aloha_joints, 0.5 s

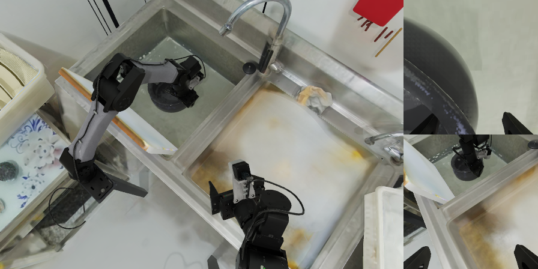R joints 28 71 56 -28 -27 -15, 272 -74 277, 35 71 -61, 84 -52 -13, 91. L joints -1 146 100 -37 4 -1, 478 290 -43, 11 -6 -99, -2 -100 6, 68. Camera 165 -77 901, 24 21 -95, 66 -75 0
[-0.020, 2.551, 1.749, -0.651, 0.065, -0.021, 0.74, 0.483, 1.233, 0.975, -0.489, -0.472, -0.263, 0.99]

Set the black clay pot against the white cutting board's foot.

[-0.017, 2.587, 1.744, -0.631, 0.043, -0.043, 0.52, 0.483, 1.233, 0.975, -0.489, -0.472, -0.263, 1.00]
